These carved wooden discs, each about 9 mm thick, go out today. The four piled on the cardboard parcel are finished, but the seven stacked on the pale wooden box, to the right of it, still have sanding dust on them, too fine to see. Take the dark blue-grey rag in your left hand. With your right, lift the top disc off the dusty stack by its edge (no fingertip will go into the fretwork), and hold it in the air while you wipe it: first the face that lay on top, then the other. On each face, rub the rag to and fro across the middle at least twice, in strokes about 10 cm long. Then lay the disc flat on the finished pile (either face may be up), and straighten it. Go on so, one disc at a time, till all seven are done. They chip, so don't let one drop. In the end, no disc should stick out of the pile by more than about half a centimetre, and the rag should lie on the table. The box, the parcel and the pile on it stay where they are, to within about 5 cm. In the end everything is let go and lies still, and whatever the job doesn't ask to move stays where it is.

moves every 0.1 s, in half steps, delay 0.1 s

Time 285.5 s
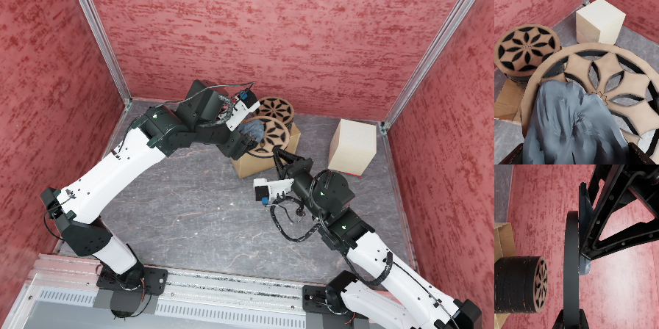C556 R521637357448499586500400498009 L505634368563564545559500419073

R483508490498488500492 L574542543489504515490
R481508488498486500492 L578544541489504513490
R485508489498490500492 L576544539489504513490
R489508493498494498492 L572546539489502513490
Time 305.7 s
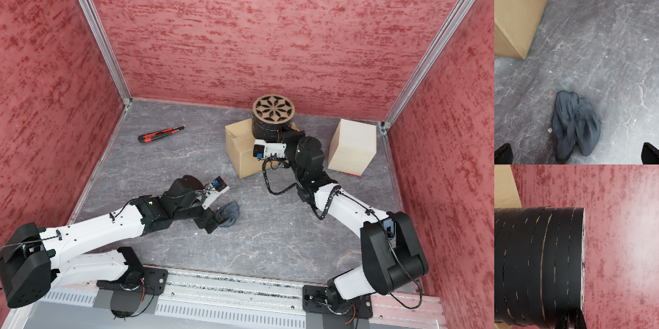C556 R529657396473508596498400508007 L483694345560569541557499418095

hold
R503502488
R508506475
R512502457
R516502440
R517474430500500498540
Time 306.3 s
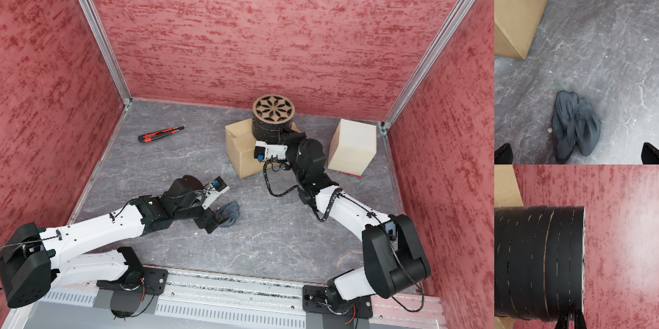C556 R530656392473507596498400507007 L483694345560569541557499418095

R517456426498500498540
R519450426494502497540
R517460424489502495540
R511492451485502493540
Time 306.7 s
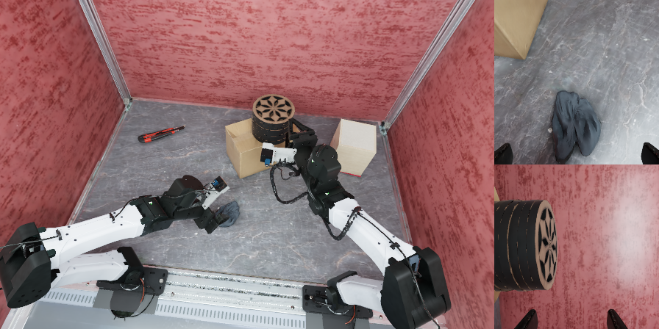C556 R534642381472500596501400501074 L483694345560569541557499418095

R508514475485502493523
R503530492485502493508
R502534496485502493500
R502526496489502495500
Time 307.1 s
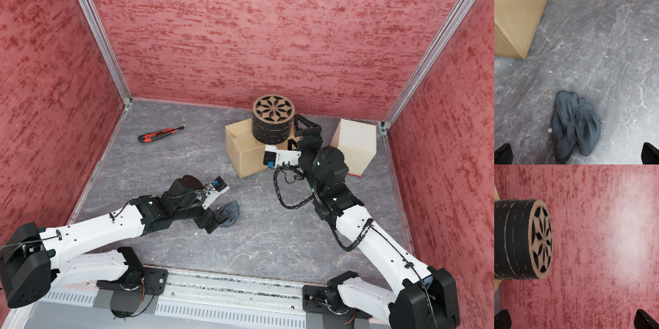C556 R534641379472503596500400503096 L483694345560569541557499418095

R502522496491502495500
R500516496494500497500
R500510496
R498504496
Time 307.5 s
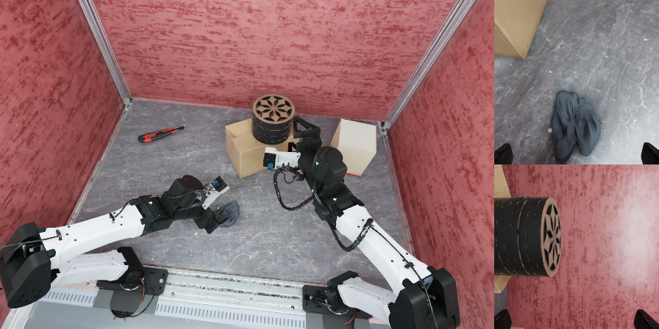C556 R535644379473508596498400507096 L483694345560569541557499418095

R498500496
R500498496
R500496498
hold
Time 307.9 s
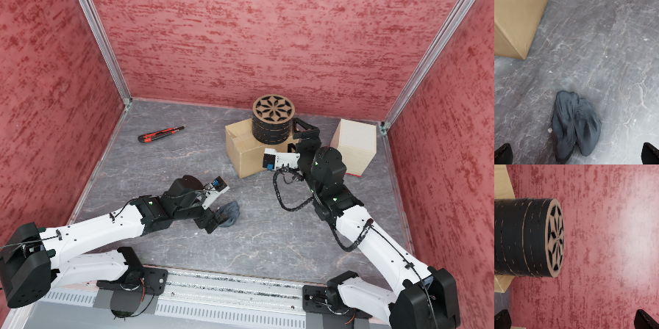C556 R534644378473508596498400508096 L483694345560569541557499418095

hold
hold
hold
hold
